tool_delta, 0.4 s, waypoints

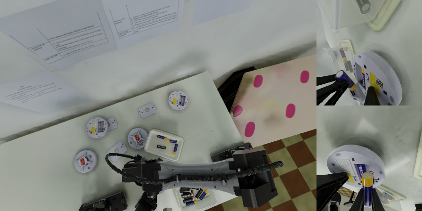R 1 674 -121, 11 95 -29, 57 18 81, 13. L -27 696 -164, 38 66 65, -36 75 -56, 0. Camera 746, -1 96 27, 100 1 0

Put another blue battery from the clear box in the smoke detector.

R503503512500498499487 L492520502491499505500
